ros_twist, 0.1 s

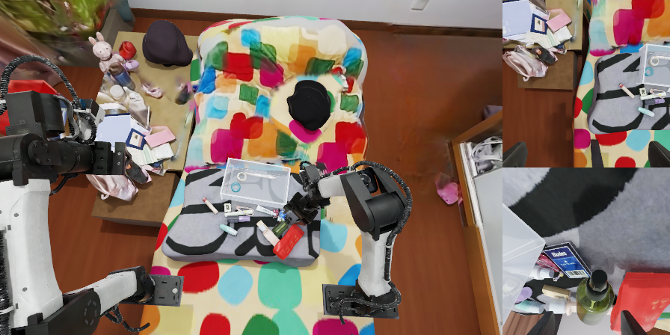R 265 -132 59, -20 40 -89, -65 -74 -19, 49. L 276 352 478, 45 -1 -89, -1 -100 0, 94. Camera 26 17 1016, 41 1 -91, 5 -100 1

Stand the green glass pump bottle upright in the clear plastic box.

right_twist: {linear: {x: 0.000, y: 0.000, z: 0.000}, angular: {x: -0.02, y: 0.00, z: 0.01}}
right_gripper: {position: 0.049}
left_twist: {linear: {x: 0.000, y: 0.000, z: 0.000}, angular: {x: 0.00, y: 0.00, z: 0.00}}
left_gripper: {position: 0.094}
